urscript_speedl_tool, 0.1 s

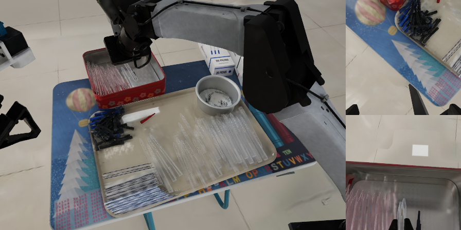R -123 422 544, -34 78 53, 88 6 47, 9. L -246 315 240, 21 91 35, 85 0 -52, 94. Camera 491, 3 78 63, 100 -4 0

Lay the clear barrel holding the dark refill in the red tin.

speedl(in_tool([-0.012, 0.000, 0.013, 0.00, 0.00, 0.00]), a=5) # right
rq_move(255) # right
speedl(in_tool([0.000, 0.000, 0.000, 0.00, 0.00, 0.00]), a=5) # left
rq_move(1) # left
